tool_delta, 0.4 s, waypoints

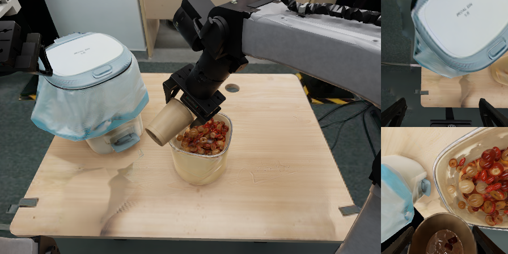R -20 375 379, -40 90 17, 70 42 -58, 71. L -295 252 356, 2 89 46, 100 -2 -1, 93. Camera 568, 0 75 67, 100 0 0

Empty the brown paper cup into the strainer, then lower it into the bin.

R514506502503471514498 L500500500
